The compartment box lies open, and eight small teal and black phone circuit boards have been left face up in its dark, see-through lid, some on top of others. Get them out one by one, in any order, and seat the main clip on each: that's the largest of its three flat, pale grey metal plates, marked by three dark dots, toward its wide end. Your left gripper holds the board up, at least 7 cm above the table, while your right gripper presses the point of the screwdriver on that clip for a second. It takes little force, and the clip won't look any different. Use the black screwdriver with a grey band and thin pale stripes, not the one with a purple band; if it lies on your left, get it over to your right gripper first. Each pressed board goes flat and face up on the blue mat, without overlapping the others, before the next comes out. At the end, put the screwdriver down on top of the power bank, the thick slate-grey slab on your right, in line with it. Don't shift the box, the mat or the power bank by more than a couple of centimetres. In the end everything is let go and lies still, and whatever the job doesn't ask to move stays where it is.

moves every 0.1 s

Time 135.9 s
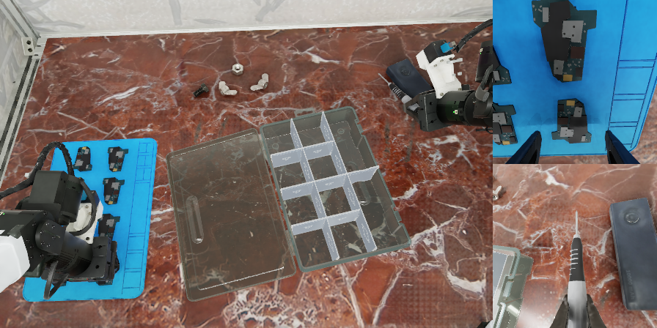C562 R572667368463573558592518536013 L423676294502600509600498501058

R550478560530498486490 L498490493520501500500
R536476546523499491490 L498493493517500500500
R527474537518500494490 L499498493511501501500
R516470529516500495490 L499506492
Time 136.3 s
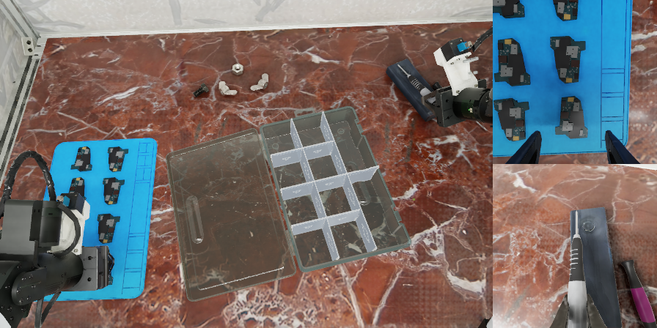C562 R582671375467570564592510537013 L423670295504594534600496500058

R512467526515500496490 L498511491496500501500
R509466524514500496490 L498512492494500501500
R509466524514500496490 L498511493495500501500
R509466524514500496490 L498511493495501501500
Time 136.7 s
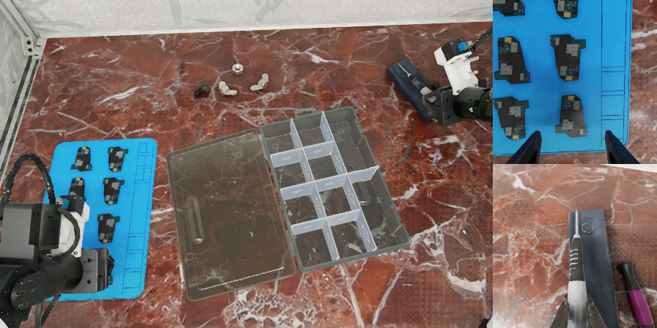C562 R582671376467569564592509538013 L423671294504594534600496500058

R509466524514500496490 L498511494495501501500
R507470521512500496490 L499509495496501501500
R505478514509500497490 L499505498
R504486507505501498490
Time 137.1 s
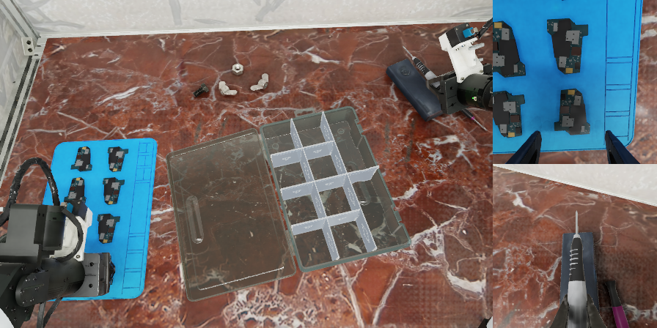C562 R584665381469564570592503539013 L423673292504595530600496500058

R503491502503501499490
R502492501
R502493500
R501494500
